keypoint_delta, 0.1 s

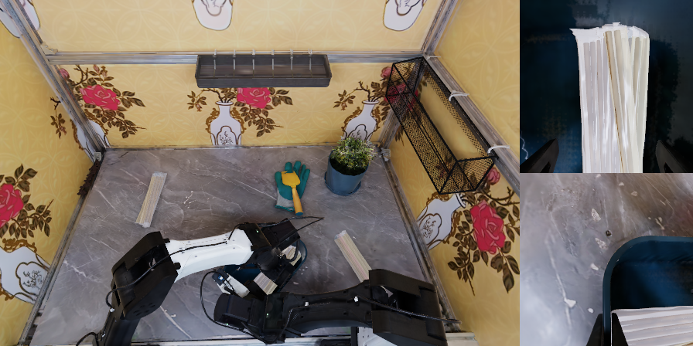R -58 825 255, -37 75 54, 68 -18 71, 5. L 42 845 339, 21 97 15, 75 -6 -66, 86. Camera 882, 0 77 64, 100 0 0

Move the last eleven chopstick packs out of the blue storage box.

R500500500504499504496501496 L500521501494503497492501495
